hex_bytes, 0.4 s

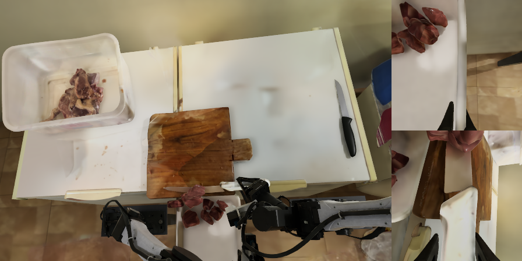R 28 831 96, -61 56 56, -18 -79 59, 40. L 17 935 -108, -19 85 49, 98 21 1, 5. Camera 901, -13 94 32, 99 14 0

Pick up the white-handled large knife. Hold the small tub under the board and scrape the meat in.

83B81179682189F78AFFF8087F17F181381D807FFF
